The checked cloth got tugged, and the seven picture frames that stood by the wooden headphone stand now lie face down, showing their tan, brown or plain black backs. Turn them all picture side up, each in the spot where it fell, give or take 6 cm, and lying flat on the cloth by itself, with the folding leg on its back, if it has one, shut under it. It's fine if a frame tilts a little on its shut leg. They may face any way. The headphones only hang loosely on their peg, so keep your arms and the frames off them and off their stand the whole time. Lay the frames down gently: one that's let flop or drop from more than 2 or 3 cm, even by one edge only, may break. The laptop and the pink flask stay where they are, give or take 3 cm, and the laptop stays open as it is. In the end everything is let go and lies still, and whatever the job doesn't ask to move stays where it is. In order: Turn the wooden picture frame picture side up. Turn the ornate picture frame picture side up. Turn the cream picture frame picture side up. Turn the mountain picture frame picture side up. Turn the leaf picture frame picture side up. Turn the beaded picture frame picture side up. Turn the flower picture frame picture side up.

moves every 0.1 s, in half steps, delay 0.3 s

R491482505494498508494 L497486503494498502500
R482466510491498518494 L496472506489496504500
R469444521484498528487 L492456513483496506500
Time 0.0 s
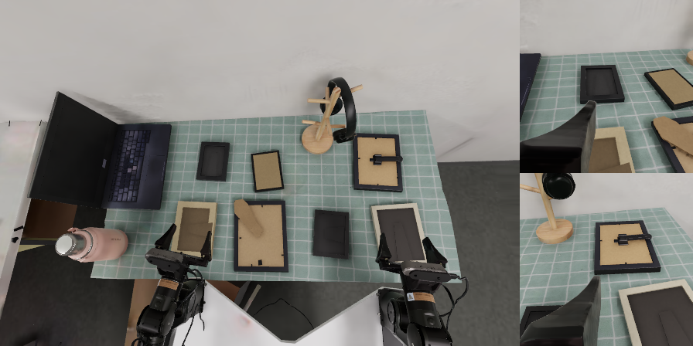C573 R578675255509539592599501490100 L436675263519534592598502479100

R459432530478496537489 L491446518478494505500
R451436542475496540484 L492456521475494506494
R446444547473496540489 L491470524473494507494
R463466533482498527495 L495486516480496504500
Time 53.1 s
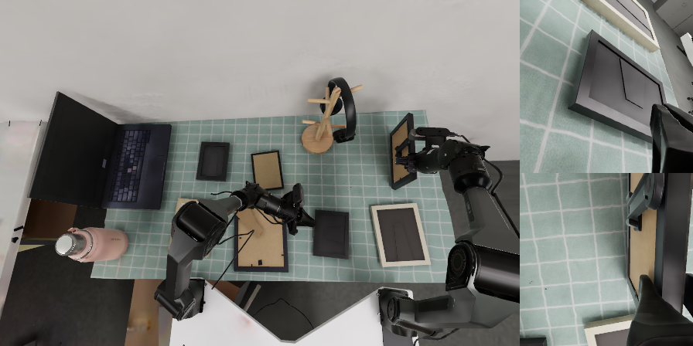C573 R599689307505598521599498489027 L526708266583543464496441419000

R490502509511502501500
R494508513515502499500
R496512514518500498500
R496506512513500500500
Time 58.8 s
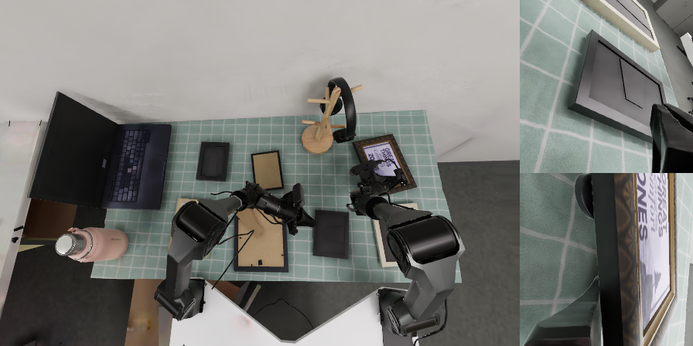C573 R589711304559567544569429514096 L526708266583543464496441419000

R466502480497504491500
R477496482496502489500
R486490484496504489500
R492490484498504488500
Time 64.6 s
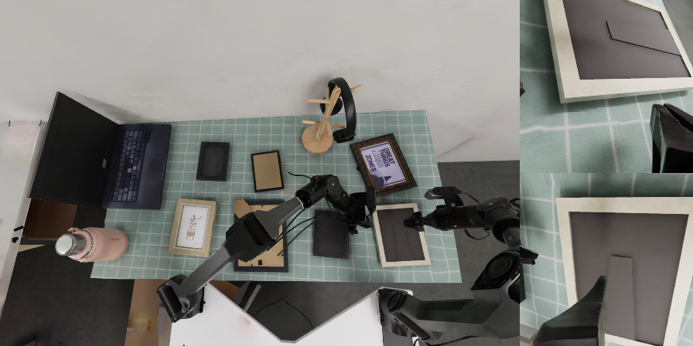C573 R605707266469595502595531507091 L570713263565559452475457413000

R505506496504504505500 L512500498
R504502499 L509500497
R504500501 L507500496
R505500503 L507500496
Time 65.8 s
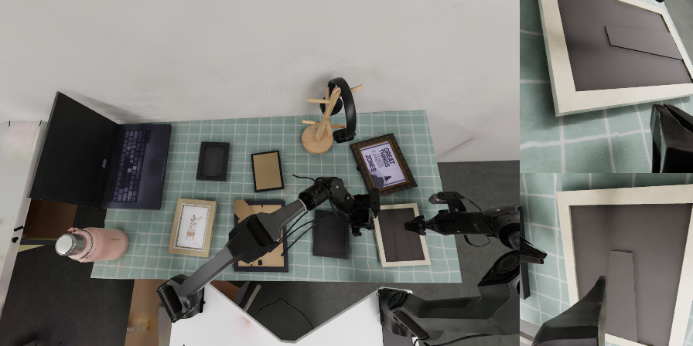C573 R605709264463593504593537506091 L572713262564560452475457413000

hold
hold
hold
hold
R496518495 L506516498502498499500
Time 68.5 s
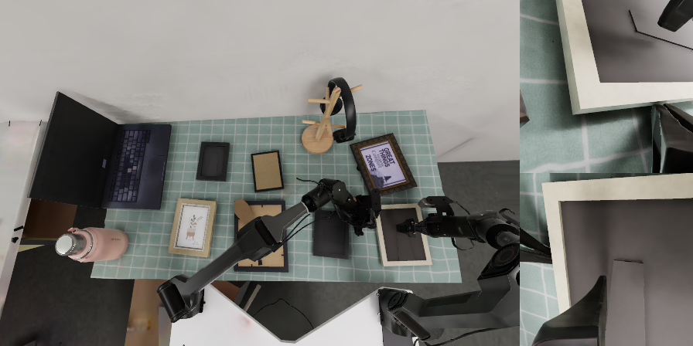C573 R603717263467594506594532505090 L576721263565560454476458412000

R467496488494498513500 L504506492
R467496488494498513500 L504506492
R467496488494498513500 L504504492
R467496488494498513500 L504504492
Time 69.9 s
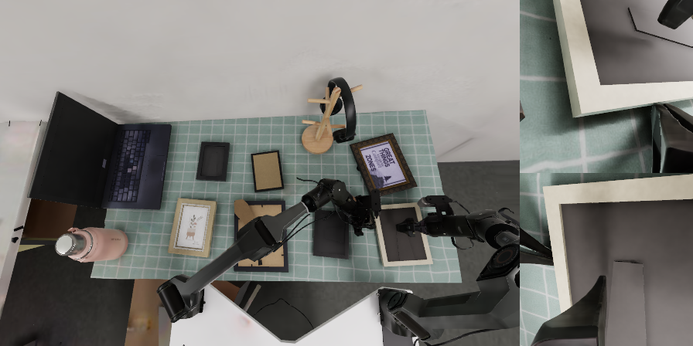C573 R602716264468594506595532506091 L575721263564560453476457413000

R465464489504502494494 L504506494
R458454487507502489491 L503506495
R453448486508502485493 L503504497
R446446482509502482490 L502504499
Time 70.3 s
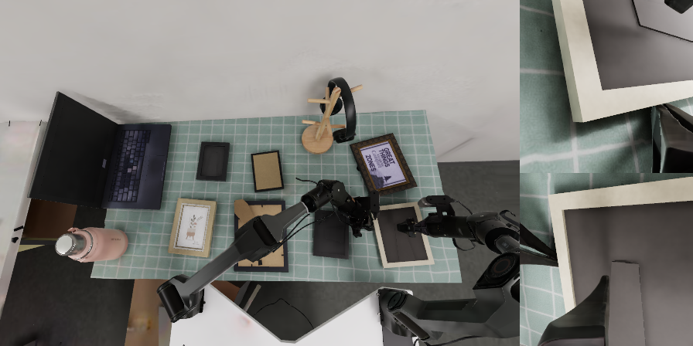C573 R601711264473596510596527506084 L574721261564560452475457413000

R442450477507502483493 L500506500
R436460473506502481490 L497504503
R431466470504502480493 L495504504
R429474471504502480490 L494506506
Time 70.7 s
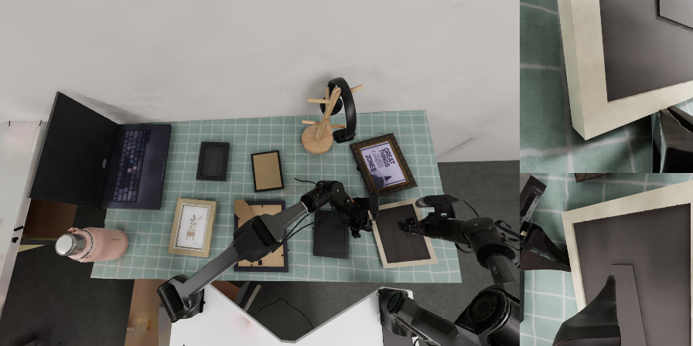C573 R597700265488597522599510507074 L573721261564560452475456413000

R430482466504502480492 L494506508503496497500
R432492466503504478490 L494504508503496497500
R438500466504506475493 L495504510
R449504473506508475491 L495504510
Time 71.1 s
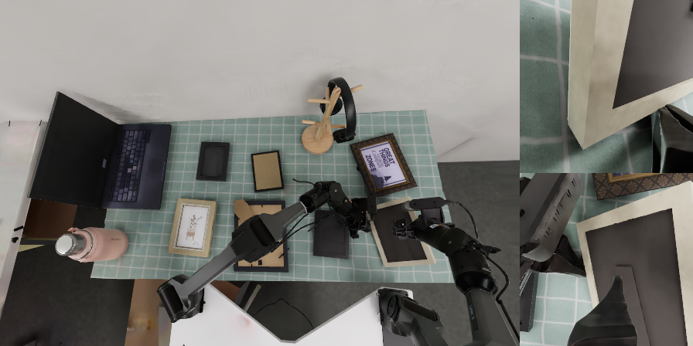C573 R588691265504595532599493509064 L572721260564559451475456414000

R455508479511510475493 L496504512
R465514484510510473494 L487486513
R473518490510508473500 L481470513
R479518494508506474500 L473462520502496499500
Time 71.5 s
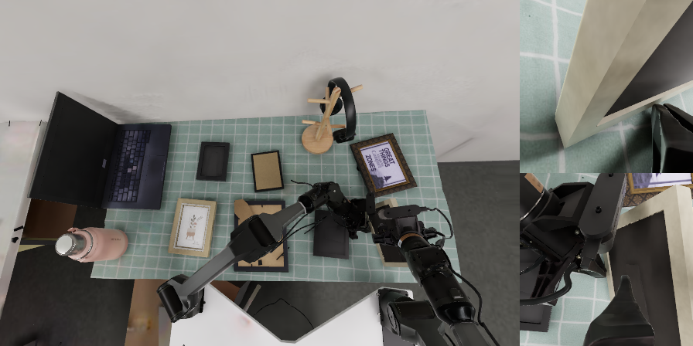C573 R576687263517590539597477510054 L571721260565559452475456414000

R482518497506506475500 L469456527499496498500
R485518499505504484500 L475456533499494498500
R487516500503504491495 L478464541497492497500
R487516500503504495495 L480472540497492497500
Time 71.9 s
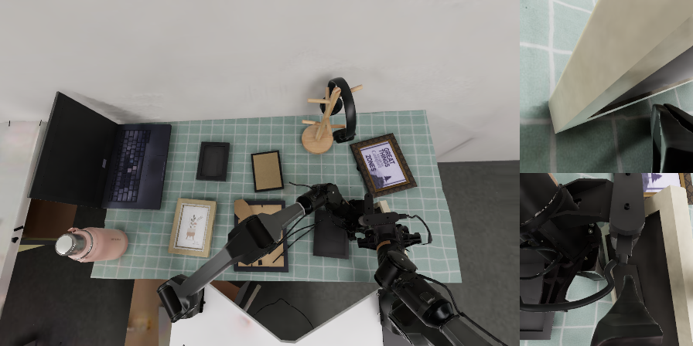C573 R571688261532584544592460508051 L569719259564560453477456413000

R485516501501502497500 L478478537495492497500
R484518501502502499500 L480478534495494497500
R480518502501502502500 L482478533495494497500
R478516505501502502500 L481476532495494497500
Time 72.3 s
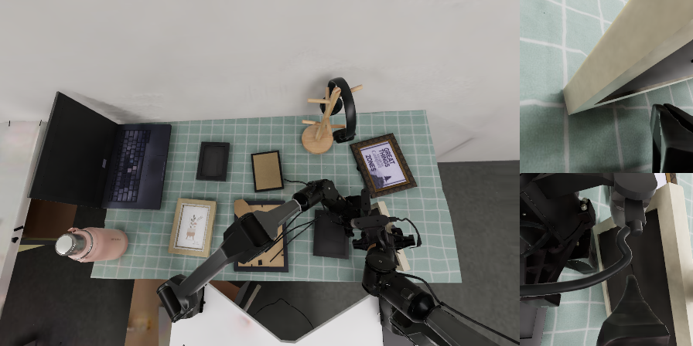C573 R571688261541579545587451507047 L567718263566560454481455413000

R476516504501500504500 L480476530495494497500
R477516506501500508500 L483476525
R475516508501500510500 L487476519
R475516508500500513500 L489476516
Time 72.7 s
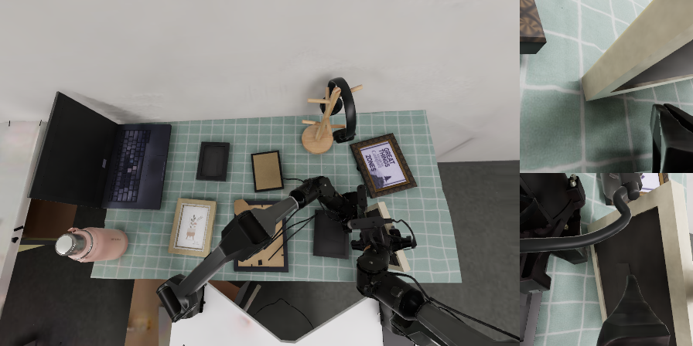C573 R571688260546576545584446506047 L565718266567559455483453413000

R475516508501500515500 L490478516
R475516508501500515500 L490478516
R475516508501500515500 L490478516
R477514508500500513500 L492480513
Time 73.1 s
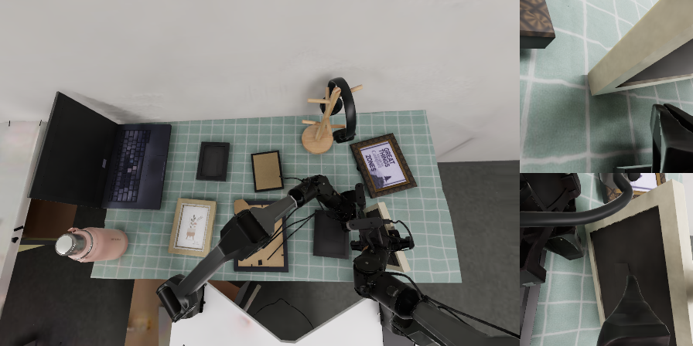C573 R571688260547575545583444506047 L565717266567559455484453413000

R475514508500500513500 L494488508
R475514508500500513500 L498496501
R475514506501498515500 L499500498
R475514506501498515500
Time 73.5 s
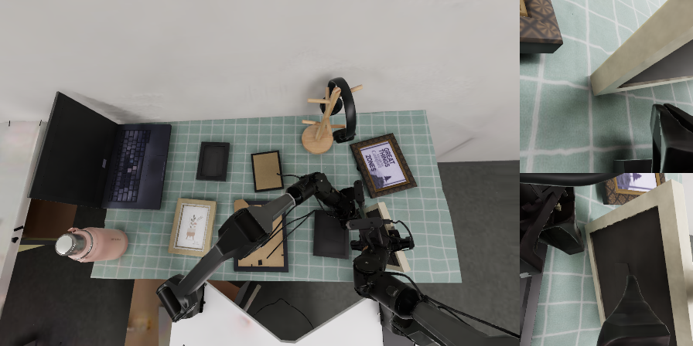C573 R571688260548575545583444506047 L564715268568558456484452414000

R475514506501498515500
R477514506500498513500
R477514506500498513500
R477514506500498513500
R477514506500498513500
R489492504500500506500 L482498523494494502500
R500468500500500500500 L464496545488486502500
R498466501500498500513 L451492561482480502500
R492466509503496501513 L445490569480476502500
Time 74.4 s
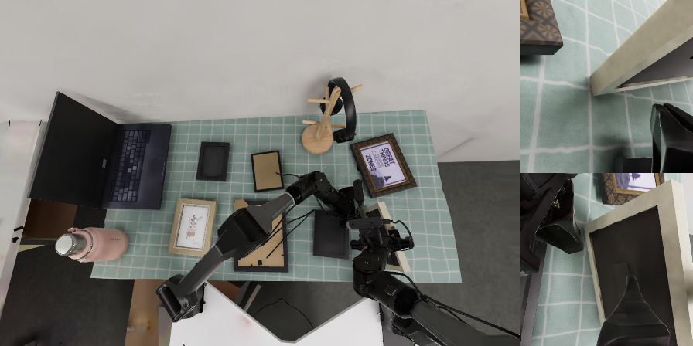C573 R571688260548575545583444505047 L563714268568558455484452414000

R491478524507484508519 L455490555484480501500
R493488530508472512512 L467490540487486500500
R499496534508464512517 L477492525490490501500
R503500535510458511512 L479492520490490501500
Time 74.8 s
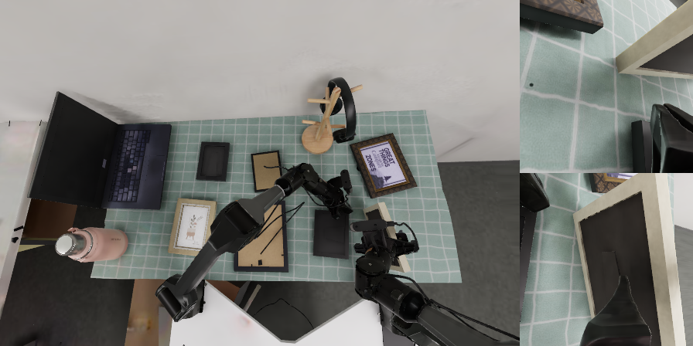C573 R574686257551575542581442505061 L556714277572555458493445417000

R501518534508468512522 L471492528487486500500
R495536529509478514516 L464492537485484501500
R488528527508486512508 L472492530489488499500
R469524521506490517481 L478494522492490501500
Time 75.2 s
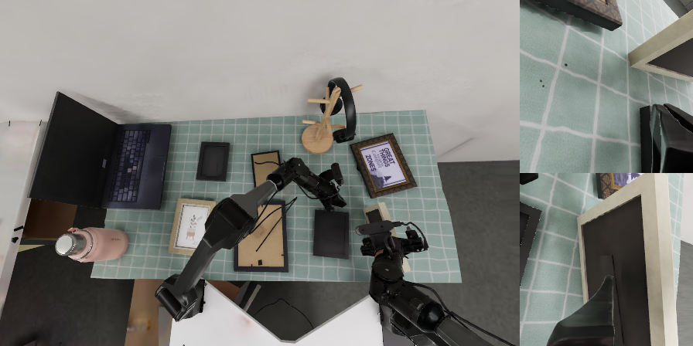C573 R577688259540577549582446518088 L551712282575553459499440420000

R459522518504492518481 L484494516492492501500
R456522514502494520489 L489494510492494501500
R458518514504494518500 L489494510492494501500
R460514513503492516500 L489496510494494500500
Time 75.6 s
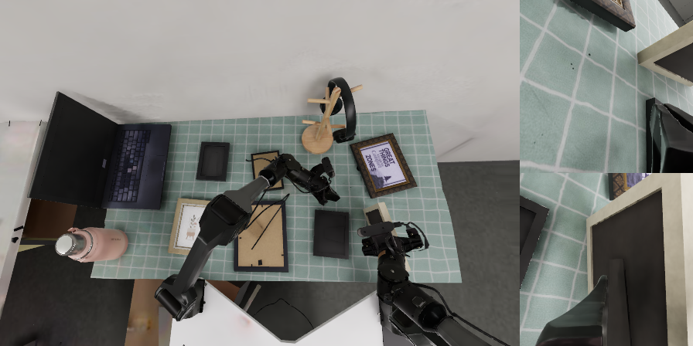C573 R576693259534579551585451519078 L547712287577551462503437422000

R462512513502492514500 L490496509494496500500
R468508513504492511500 L492496507
R466502513502492514478 L496496506
R464500512502492518478 L497498503
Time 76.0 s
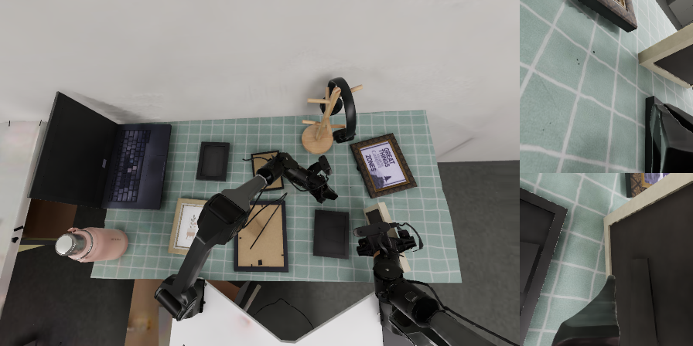C573 R573697259530581550588456519077 L545711288578550462505435424000

R459500511499490522488
R461498511501492521500
R469494514501494516460
R476490516504494513460
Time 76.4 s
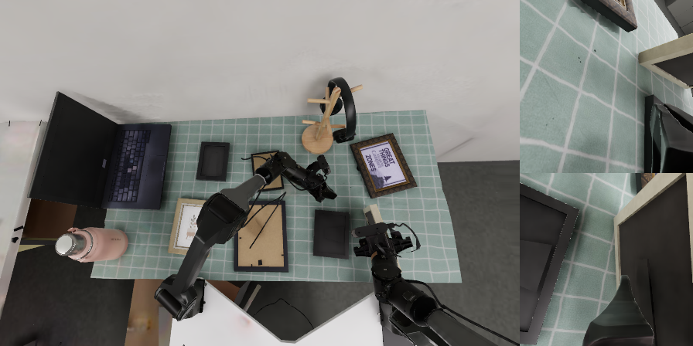C573 R571698259527583549589460520056 L545711288578550462505434425000

R480488517505494509469
R481488519507494508488
R481488519507494508492
R483488518506494506491
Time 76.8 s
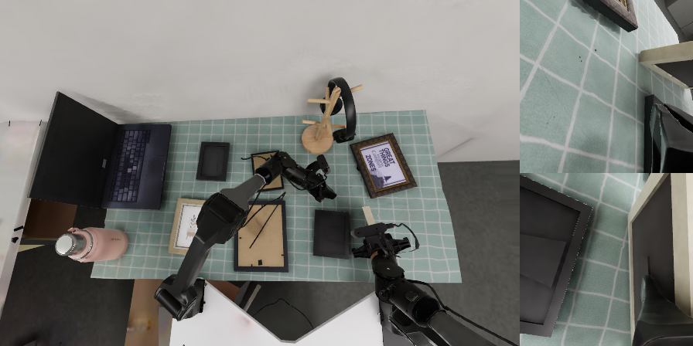C573 R569699258522585547591465521021 L544711289578549462505434425000

R484490516506494504491
R487492513505496503490
R492494509
R497496505
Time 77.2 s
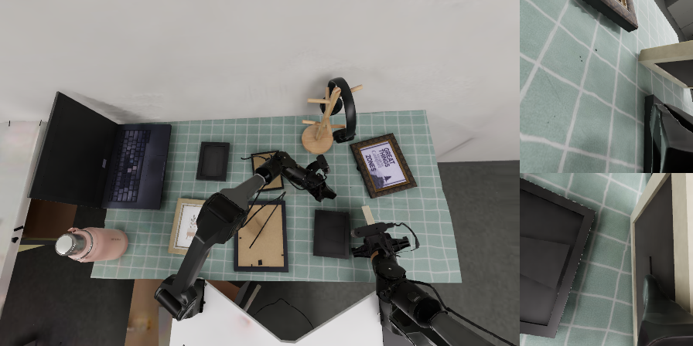C573 R568698259519585549592467522019 L544711289578549462505434425000

hold
hold
hold
hold
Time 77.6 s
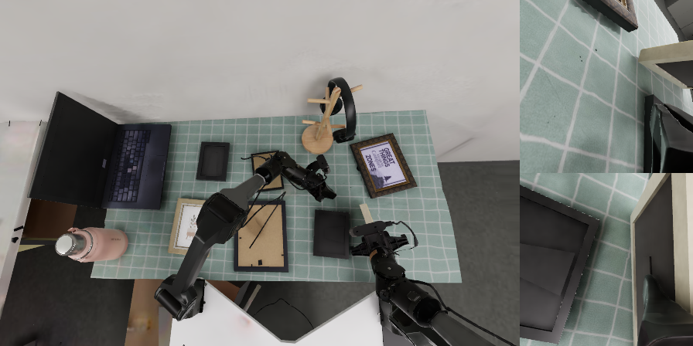C573 R567698260518585550592467522019 L544711289578549462505434425000

R518480498500508494490 L492498509498496501500
R534460495501516485490 L482496516496492499500
R556464490502524474490 L481496519496492499500
R570478483500530468490 L484498514494494500500
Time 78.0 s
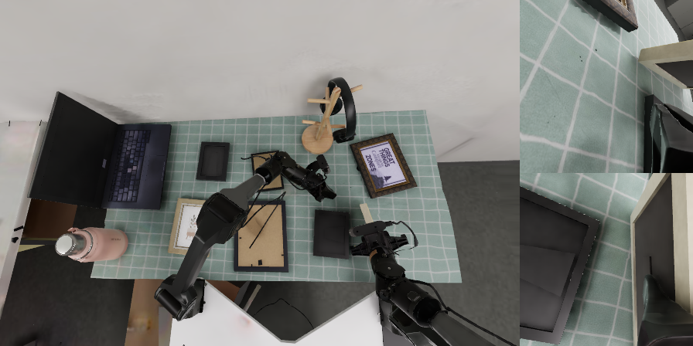C573 R567697260518584551592467521019 L544711289578549462506434425000

R577496483499534466490 L487502506
R578508487499536465490 L495502497
R577516489498534463490 L497504492
R579520491496534463490 L497504492
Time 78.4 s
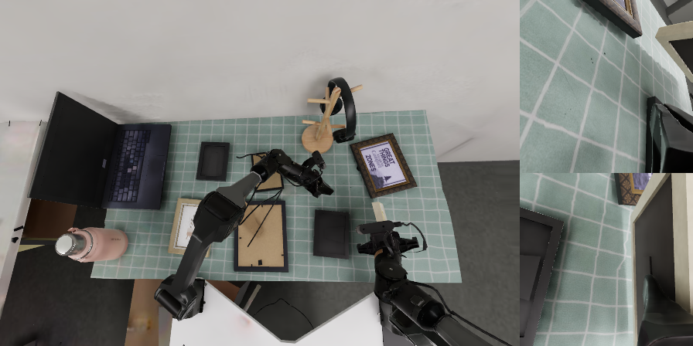C573 R576692259537579548589454507019 L542710293580548464508432427000

R584526487496536463490 L498504494
R587530484494536462490 L498504494
R579538484493530466490 L498504494
R571544485494526468490 L499502496
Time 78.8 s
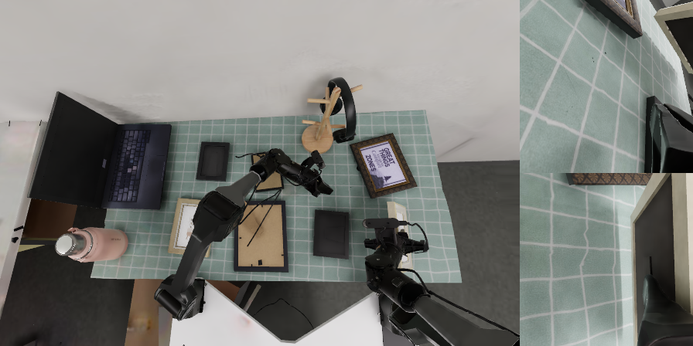C573 R585695259556572540580441495019 L542710292580548464509432428000

R547534489497518478490
R528522491498510488490
R516508492500506494507
R514504491498504494500
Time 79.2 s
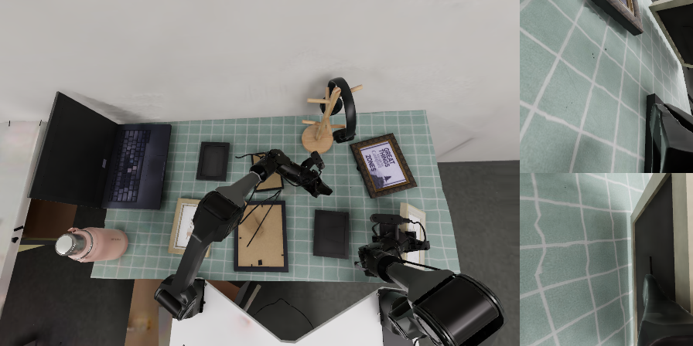C573 R596703257574562527567427485019 L541710292580548464509431428000

R510504491499508496519
R506506492495512497519
R509514489493514498534
R511522484489514497524
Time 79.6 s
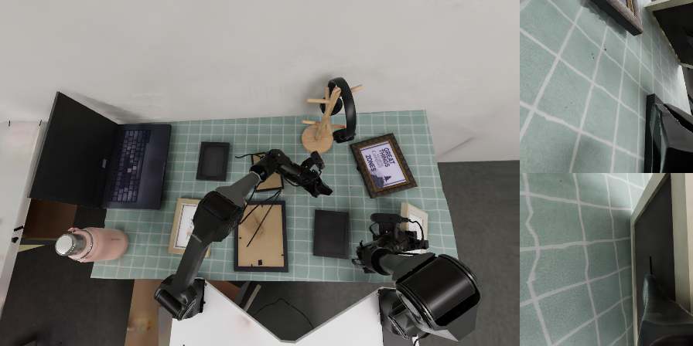C573 R597704258575561527566426485026 L541710292580548464509431428000

R516526480487514498532
R516530480487514500522
R518528479489514499527
R520526479489512499517
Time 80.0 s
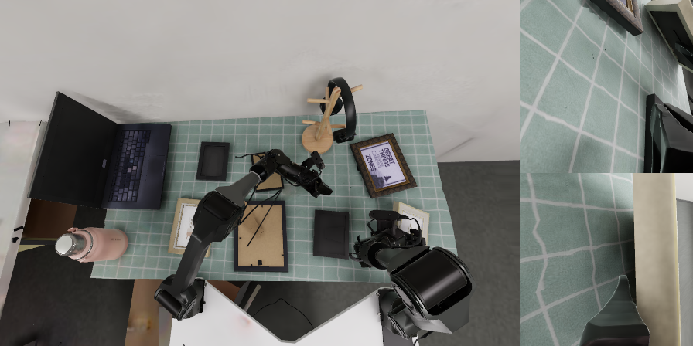C573 R597707259575562523565426484069 L541710292580548464509431428000

R488518489491510499508
R456510500496506499500
R437504506495506497500
R441500500494506496500
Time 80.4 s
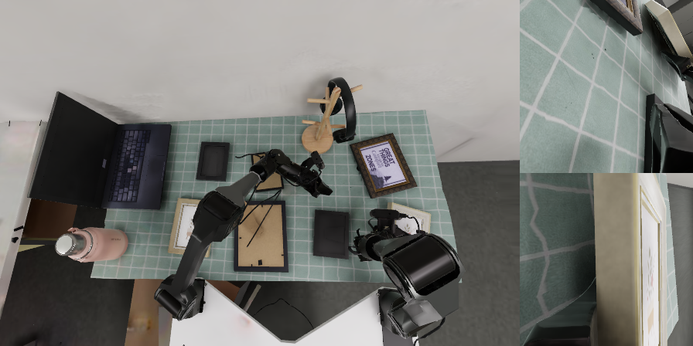C573 R598711259576563517565426483096 L541710292580548464509431428000

R464498493494506494500
R475492489494506494500
R479486488494504494500
R487488487492504494500
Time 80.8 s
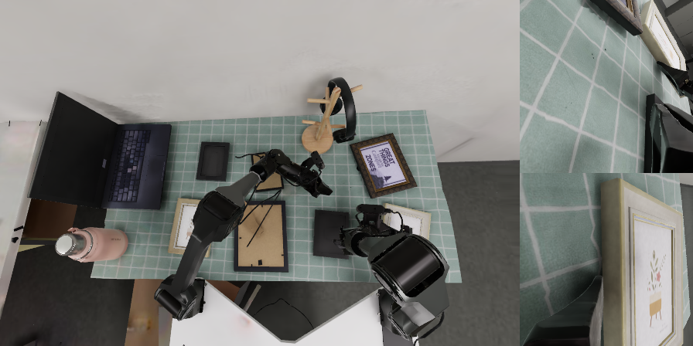C573 R586711262575564517567428482096 L541710292580548464509431428000

R494484487494504496500
R500478487495504497500
R502476487497504497500
R504478486494504496500
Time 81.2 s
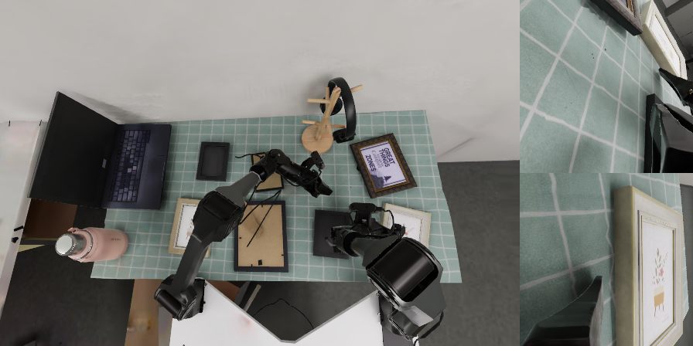C573 R582710263575564516566426483096 L541710292580548464509431428000

R504480486494504496500
R502480487495504497500
R502482487
R504488486
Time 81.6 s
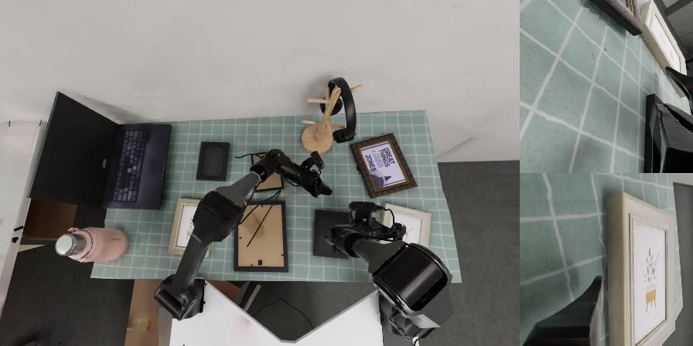C573 R581706263576563515565426483096 L541710292580548464509431428000

R506492485
R506496485
R506498485
R506500485
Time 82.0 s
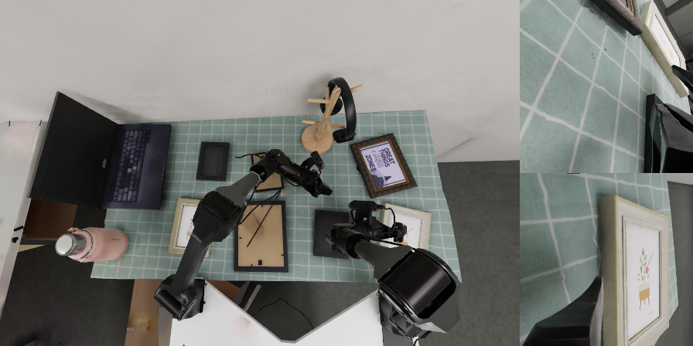C573 R581704263576564515565426483096 L541710292580548464509431428000

R506500487
R505500490
R506500492
R504500494
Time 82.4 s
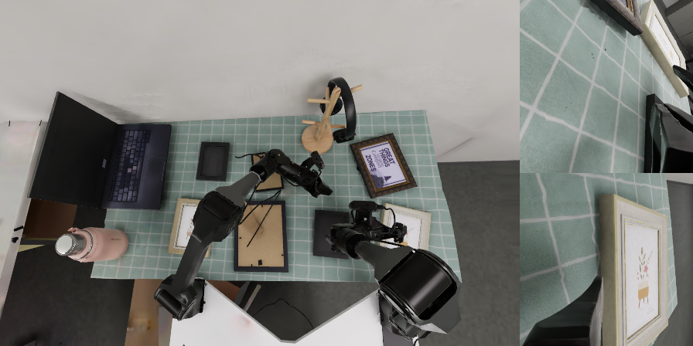C573 R581704263576564514565426482096 L541710292580548464509431428000

R503500495
R503500495
R503500497
hold
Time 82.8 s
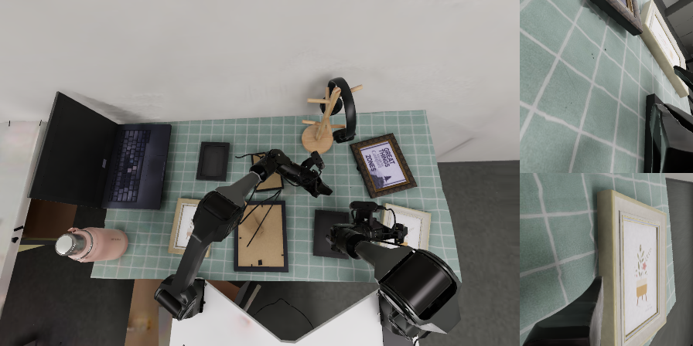C573 R581704262576563513565426483096 L541710292580548464509431428000

hold
R489498512496490499500 L489494504495494504500
R477494527491482499500 L477488508487490506500
R464490544484468497490 L461482511477482512500
R452486560482460496490 L449480517471474514500
R446484566481456494488 L442480521467472515500
R443484569480454492493 L440482522467470515500
R440486568480452492489 L441484526467470515500
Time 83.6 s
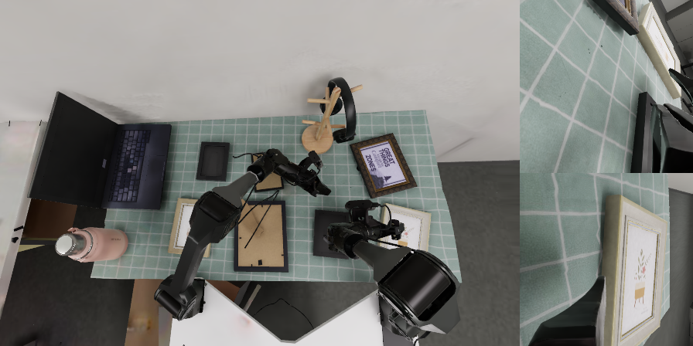C573 R577703266575564518565424497087 L538707292580548465516425436000

R440486566480452492492 L440486524467470515500
R438488567480452490489 L440490528467470515500
R436488568480452490493 L439494531467468515500
R433490566482452489490 L439498537467468515500
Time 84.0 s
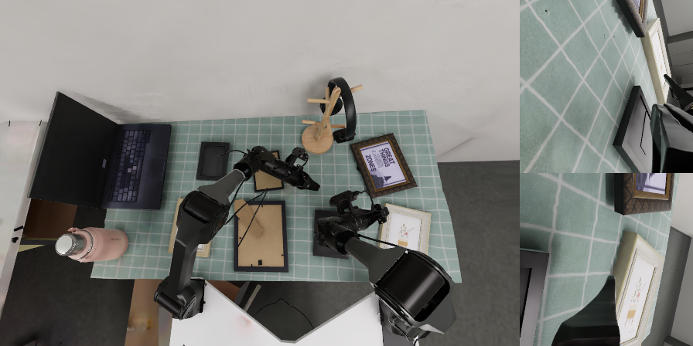C573 R570701274572564527561423519075 L530703295582549469530418451000

R431492565482452489493 L437502540466468513500
R429494566482452489489 L435506547466468513500
R426496564482452489492 L433508547466468513500
R425498565482452491489 L430510550466466513500
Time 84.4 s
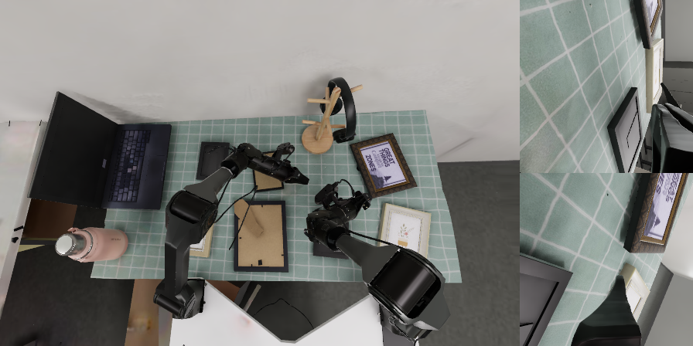C573 R559699284567564538547424545061 L520701302583550476544414475000

R420500564484450490493 L430510555468466513500
R418502563485450492490 L428510557468466513500
R415504562485450492492 L427512560470466512500
R414504560485450492489 L425514561470464512500
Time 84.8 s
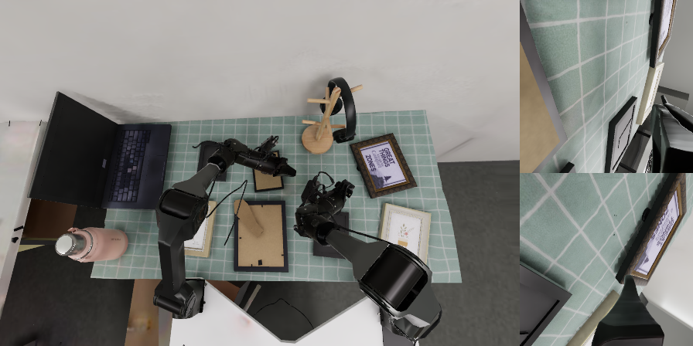C573 R549699293561565546529428563048 L509702310584551482552415501000

R413502560487448492493 L423520559470464510500
R437500544492462494500 L446520539477476508500
R436500542492462494492 L442524536477476508500
R428498545492460494492 L436524536473472509500
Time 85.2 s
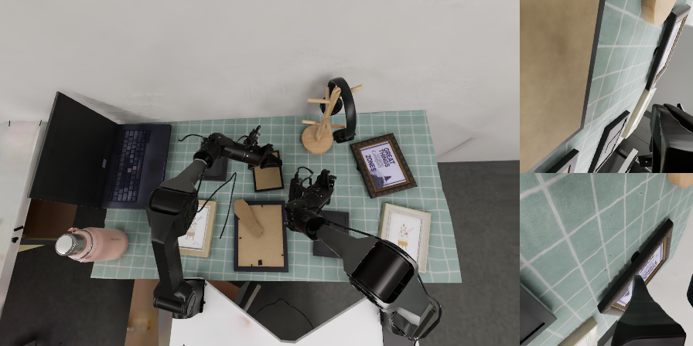C573 R539700300554566552510433574036 L500701318584553489554419521000

R415496549489452493489 L422524538469466508500
R409494551491448490493 L415526541467464509500
R410492547490448489490 L413524535467464509500
R411490544492448488493 L415524528467464509500
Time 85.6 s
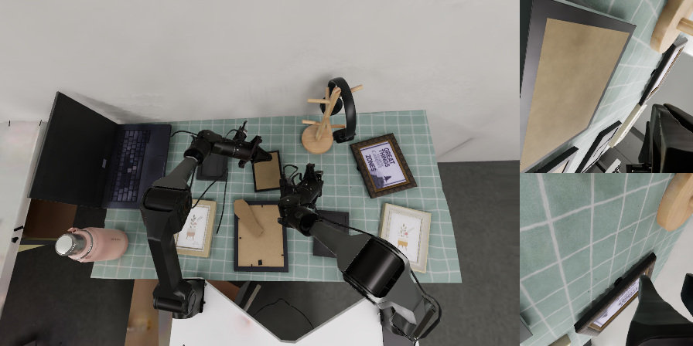C573 R529700306545568558489440579024 L489703325583556496552426542000

R410488540494448487491 L418522519467464509500
R411486538494448487494 L418518512466464507500
R410484534494448487488 L419516504466464507500
R411482529494446487492 L420512499466464507500
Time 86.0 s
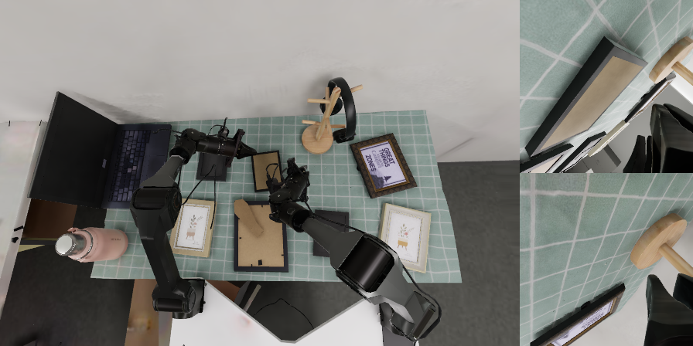C573 R517700312534569564464447577011 L476705330581559503544437564000

R413482523496448487500 L422510492466464507500
R413484518496450487500 L423508490466464507500
R412486514496450487500 L425510485466464507500
R413488510496450487500 L426510480466464507500
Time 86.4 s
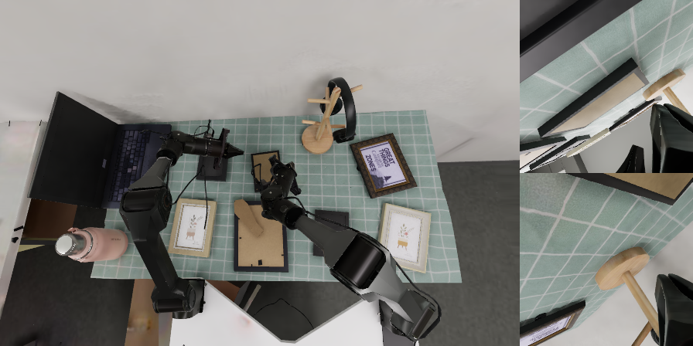C573 R506698316524570568442454568000 L466706330579561506533449580000

R411490506496450487500 L427512478466464507500
R412492502496450487500 L427512476466462507500
R413496497498450486500 L429514475466462507500
R414500495498450486500 L428516473466462507500
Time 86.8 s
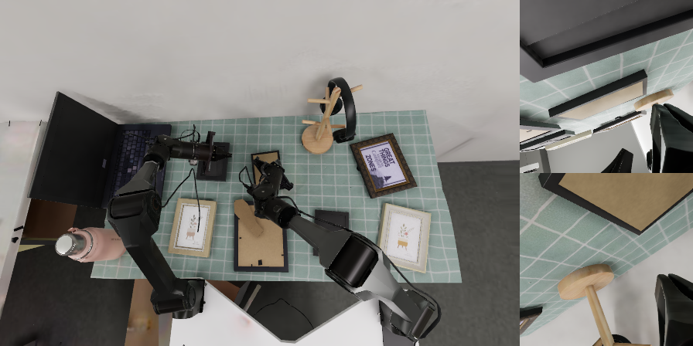C573 R495697317514570570422464551000 L455706328576564509518466592000

R413506491498450486500 L428518473466464507500
R412510489498450486500 L426520474466464507500
R413516485498450486500 L426522474468464506500
R413520480500448487500 L425522472469462508500
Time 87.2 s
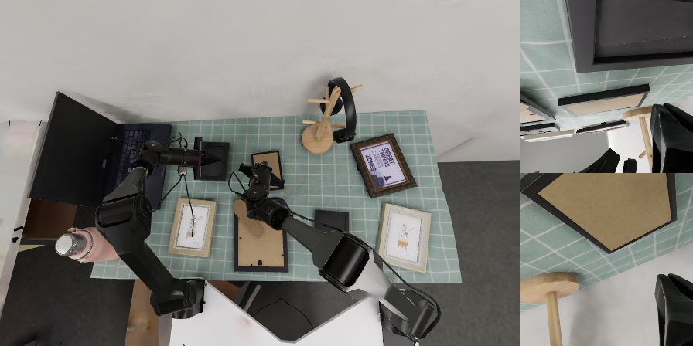C573 R483698316503572569407477528000 L444706323573568511498486599000

R415526478500448487500 L425524472467462509500
R416528475501450489500 L426524474469462508500
R436516483500464494500 L444520483477472506500
R444512485501470496500 L451520485480476504500
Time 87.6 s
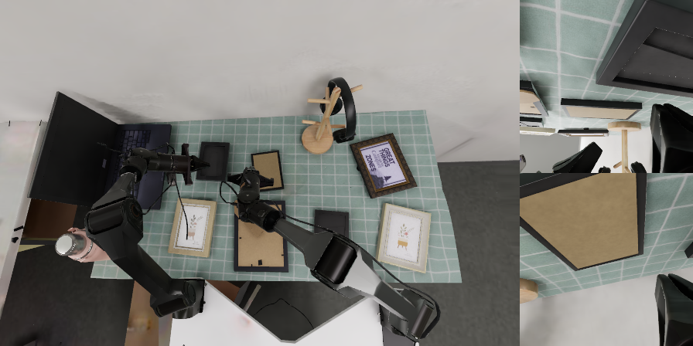C573 R473703313494575566401487506000 L435708319569571513482500598000

R448510488501472497500 L453520486483478506500
R449510487502474499500 L457520485483478506500
R452510488502476499500 L460520486483480506500
R460502492503482503500 L469516489489486504500
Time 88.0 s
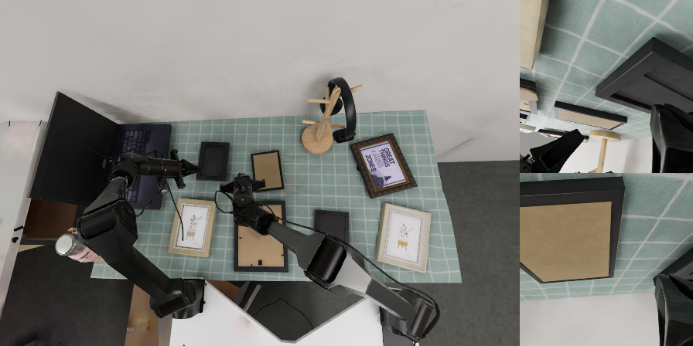C573 R466708309488577563401495487000 L426709316566574514467512594000

R465498495503484503500 L473516490491488503500
R467496496502486506500 L474514492491490503500
R465496497503486503500 L473516490491490503500
R465498495501486504500 L473516490491490503500
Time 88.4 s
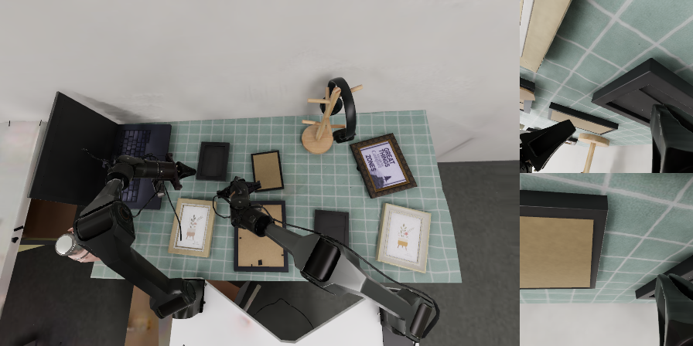C573 R461712306484578561403499476000 L422711315564575514459518590000

R465498495503486503500 L476516491491490503500
R466498494501486504500 L476516491491488503500
R472496497502488506500 L480514492492492503500
R475490500503492508500 L485514492494494502500
